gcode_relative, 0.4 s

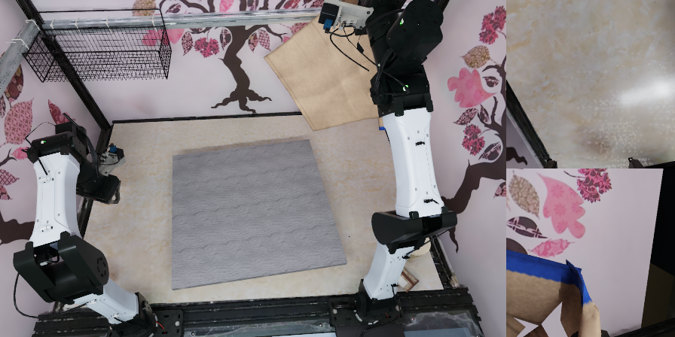R 506 -254 642, 94 7 35, -35 1 94, 12. L 302 385 206, 8 2 -100, -35 -94 -4, 44. Camera -97 3 922, 54 -2 -84, -6 -100 -1

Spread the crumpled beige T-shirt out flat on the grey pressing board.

T1 G91 G1 X-0.8 Y-0.2 Z-0.3 A0.0 B0.3 C0.1 S0.0
T2 G91 G1 X0.0 Y0.0 Z0.0 A0.0 B0.0 C0.0 S44.9
